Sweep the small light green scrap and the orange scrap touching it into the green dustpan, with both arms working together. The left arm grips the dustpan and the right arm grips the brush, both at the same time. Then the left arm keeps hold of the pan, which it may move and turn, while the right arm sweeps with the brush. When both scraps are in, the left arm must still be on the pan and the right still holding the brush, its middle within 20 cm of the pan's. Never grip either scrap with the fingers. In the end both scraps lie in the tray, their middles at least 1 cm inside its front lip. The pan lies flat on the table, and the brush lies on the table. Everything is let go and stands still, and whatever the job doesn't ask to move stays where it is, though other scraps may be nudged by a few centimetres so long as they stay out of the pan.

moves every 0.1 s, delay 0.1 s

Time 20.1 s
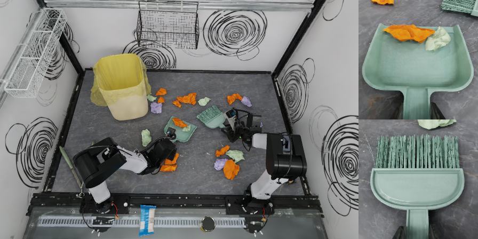C560 R561742379451565558580508559023 L497742361532559574591503458026

R504508504504500497490
R505508504504500497490
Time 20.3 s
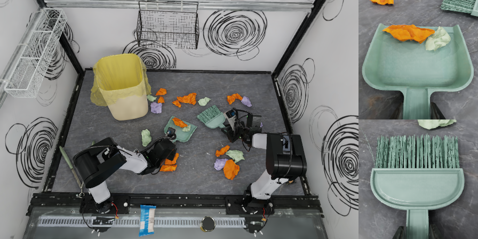C560 R561742379451565558580508559023 L497742361532559574590504457026

R506508504504500497490
R506508504504500497490
R505508504504500497490
R505508504504500497490
R505508504504500497490
R505508504504500497490
R505508504504500497490
R505508504504500497490
R505507503503500498490
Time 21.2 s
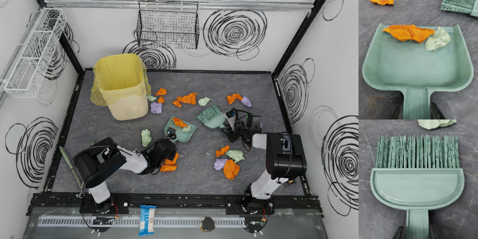C560 R561743379451564559580506560023 L497742361532559574590504457026

R504505502
R504504501
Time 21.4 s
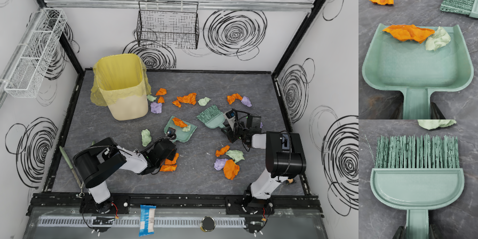C560 R561743380451564560580504560023 L497742361532559574590504457026

R503503500
R503503501
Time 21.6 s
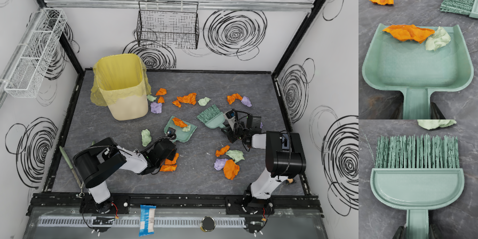C560 R561743380451563560579504561023 L497742361532559574590504457026

R503503500
R503503500
R503503500
R503503500
R503503500
R502503500
R502502500
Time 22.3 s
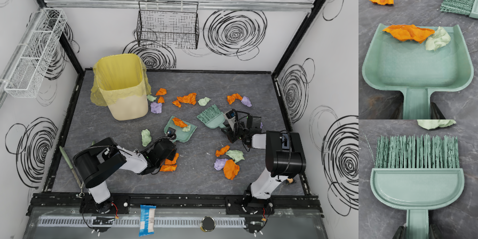C560 R561744380451563560580504561023 L497742361532559574590504457026

R502502500
R502502500
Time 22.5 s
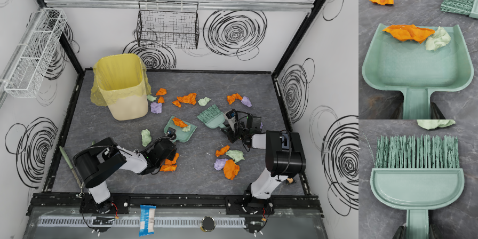C560 R561744380451563560580504560023 L497742361532559574590504457026

R502502500
R501502499
R501502499
R501502499
R501502499
R501502499
R501502499
R501502499499501499522 L501500500501500499518
R501502499499501499522 L501500500501500500518
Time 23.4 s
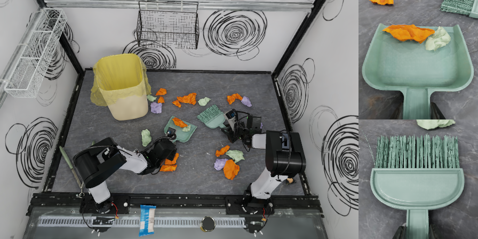C560 R562744380452563560580503560028 L497743360533560573590504457029

R501501500500501500515 L501498502501500499514
L503491507503498496500
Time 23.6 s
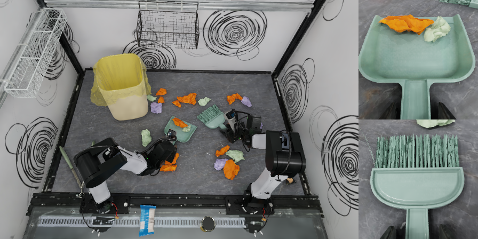C560 R562744380452564560580503560044 L496745358532562572589506455043

L504490508503498496500
L503490508503498495500
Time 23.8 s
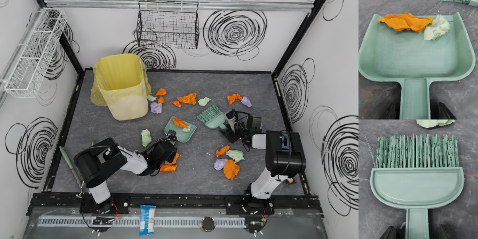C560 R562744380452563561580503560044 L496745358532562572589506455043

R501497499 L503486508504498495500
R501493499501500501500 L503483507504497495500
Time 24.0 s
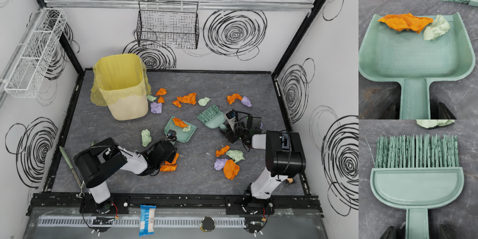C560 R562744380452563561580503560044 L496745358532562572589506455043

R502483498502500502500 L502472506506497494500
R503473496504500504500 L501462505508497493500
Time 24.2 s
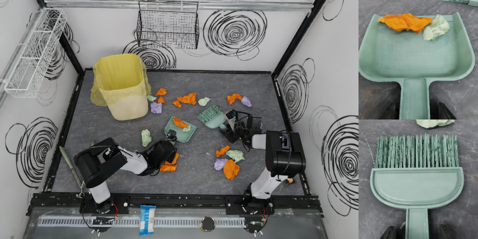C560 R562744380452564561580504560044 L496745358532562571589507454043

R502461496506500505500 L501450504511497491500
R500451497509498506500 L501443506513496490500
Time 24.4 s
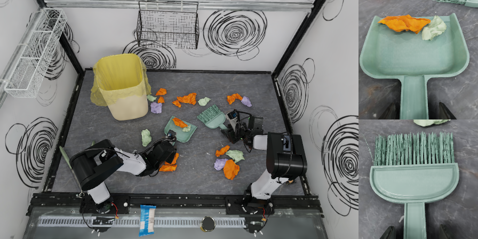C560 R564741379453563562582504558044 L496740357534560572588506453043

R497454498509497507500 L499449507512495491500
R495461497507496507500 L498457508511495492500
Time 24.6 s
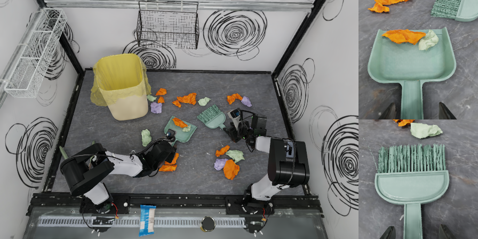C560 R565734379453559565582503557044 L497734356537556574588505453043

R497479494505496505500 L495474504508494494500
R499490491504496504500 L493486500506494495500
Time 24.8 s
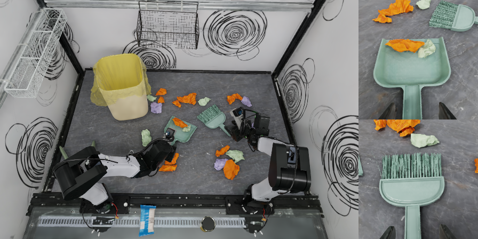C560 R565732378451558566582504557044 L496731355537554575588505453043

R499492493504496503500 L494488502506494495500
R496489497505496502500 L497483507506494493500
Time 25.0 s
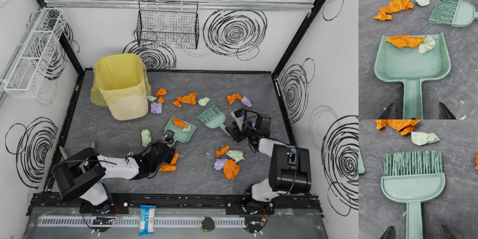C560 R567734375451559565583507556044 L495734353536556574587508452043

R494484502507495501500 L501476512507494491500
R494483503507495501500 L503474513507494490500
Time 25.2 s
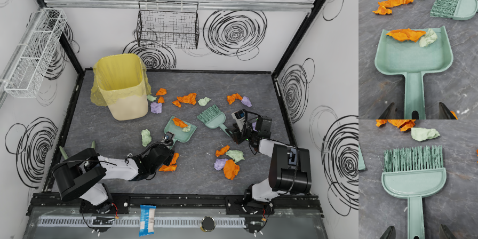C560 R567734375451558565583507556044 L494735353536556574587508452043

R494483503507495501500 L503474513507494490500
R494483503507495501500 L503474513507494490500
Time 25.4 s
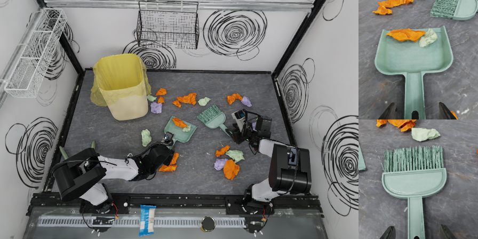C560 R566734375451558565582507556044 L494735353536556574587508452043

R494484503507496501500 L503474513507494490500
R495484503507496501500 L503474513507494490500
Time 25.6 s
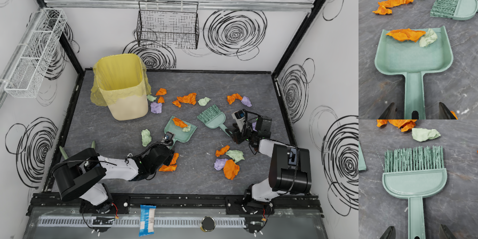C560 R566734375451558564582508556044 L494734353536556575588508452043

R495484503507496501500 L503477512507494491500
R495483503507496500500 L503482510505495493500
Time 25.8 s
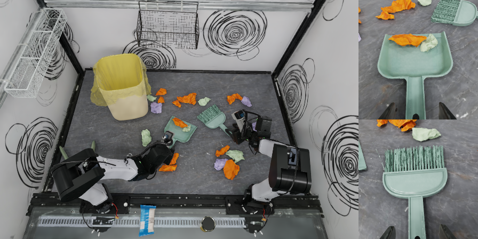C560 R566734375451558564582508556044 L495731354536552577589507454043

R495483503507496500500 L502489507503497495500
R495483504507496501500 L502492505502498496500
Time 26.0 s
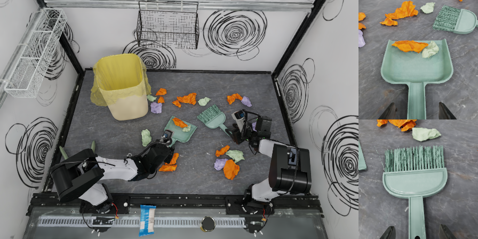C560 R566734375451558564582508556044 L495730355535551579589506456043

R495483503507496501500 L503492504501499496500
R495484503507496501500 L503493503501499497500
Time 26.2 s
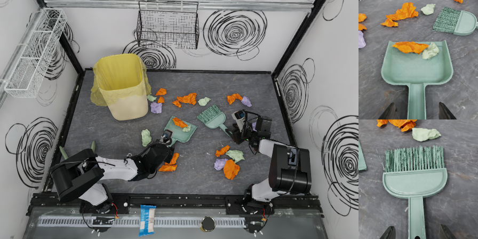C560 R566734375451558564582508556044 L495730355536550579589506456043

R495484503507496501500 L502494503501499497500
R495484503507496501500 L502494503501499497500
R495483504507496501500 L502494503501499497500
R495483504507496500500 L502495503
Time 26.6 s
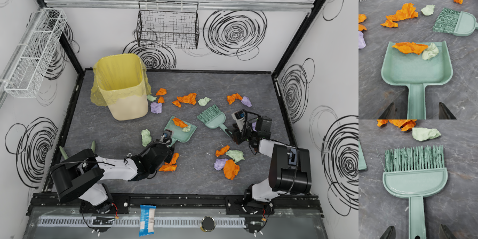C560 R566734375450558564582508557044 L495730355536550579590506456043

R495485504507496500500 L502495503
R496486504506496500500 L502495503
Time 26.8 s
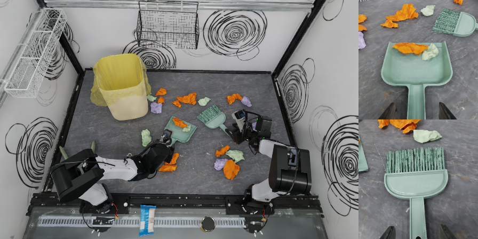C560 R566733375450558565582507557044 L495729355536549579590505456043

R496487504506496500500 L502496503
R496487504506497500500 L501496502
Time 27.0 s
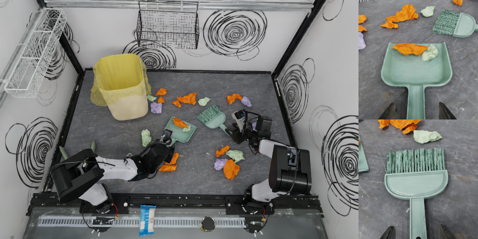C560 R566733375450557565582507557044 L495729355536549579590505456043

R496487504506497500500 L501496502
R497487504506497500500 L501496502
R497487504506497500500 L501496502
R497487504506497500500 L501497502
R497487504506497500500 L501497502
R497487504506497500500 L501497502
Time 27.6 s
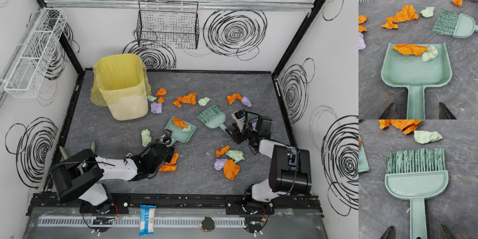C560 R566733375449557565581507558044 L495729355536549579590505456043

R497488504505497500500 L501497502
R498492503504498500500 L501497502
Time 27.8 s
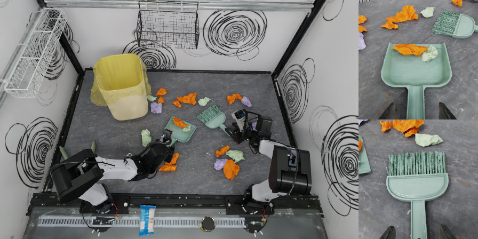C560 R565731375448555565581506559044 L495729355536549579590505456043

R499495503 L501497502
R500496503 L501497502
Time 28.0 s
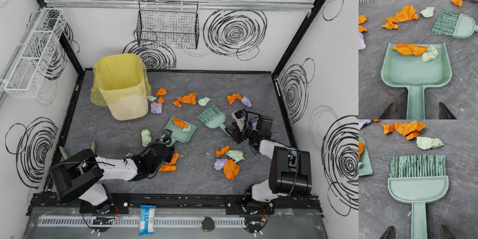C560 R565731375448554565580506559044 L495729355536549579590505456043

R500497502 L501497502
R500497502 L501497502
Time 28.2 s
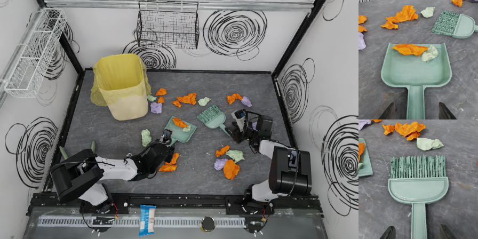C560 R565731375447554566580505560044 L495729355536549579590504456043

R500497502 L501497502
R500497502 L501498502
R500497502 L501498502
R500497502 L501498502
R500497502 L501498501
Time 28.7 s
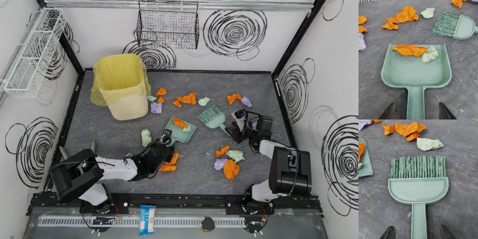C560 R565731375447554566580505560044 L495729355536549579590504456043

R500498502 L501498501
R500498502 L501499501
R500498502 L501499501
R500498502 L501499501
R500498502
R500498502 L501499501
R500498502
R500498502
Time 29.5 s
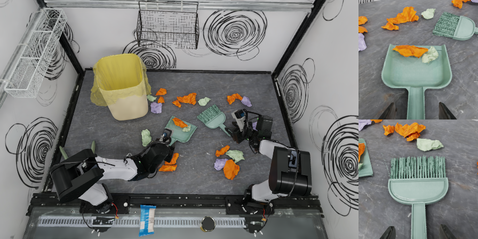C560 R565731375448554566580505560044 L495728356536548580590504457043

R500498502
R501499502
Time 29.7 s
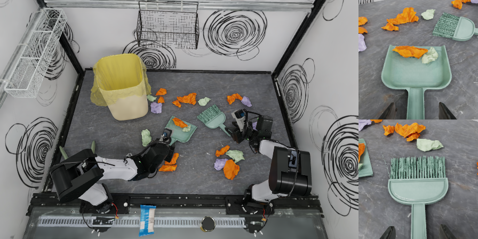C560 R565730376448554566580505560044 L495728356536548580590504457043

hold
hold
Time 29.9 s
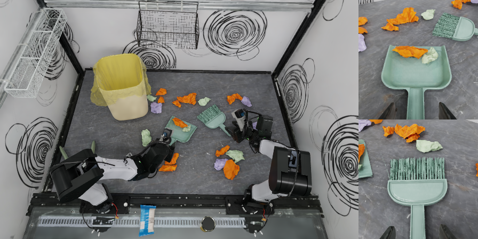C560 R565730376448554566580505560044 L495728356536548580590504457043

done
